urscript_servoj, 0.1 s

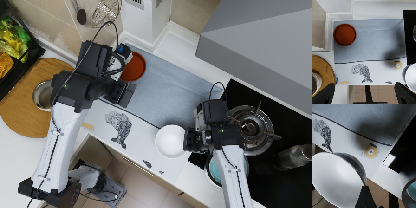R joints 35 100 90 -71 -17 11, 261 12 167, -5 33 -94, 41 -85 -32, 2. L joints 12 76 99 -85 7 10, 271 268 315, 48 -2 -88, -1 -100 2, 92. Camera 42 7 1055, 29 17 -94, 51 -86 0
servoj([0.6093, 1.7393, 1.5690, -1.2455, -0.3050, 0.1951]) # right
rq_move(250) # right
servoj([0.2149, 1.3278, 1.7222, -1.4757, 0.1156, 0.1820]) # left
rq_move(0) # left

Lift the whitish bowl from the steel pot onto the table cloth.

servoj([0.7812, 1.9063, 1.6666, -1.1632, -0.2507, 0.3942]) # right
rq_move(255) # right
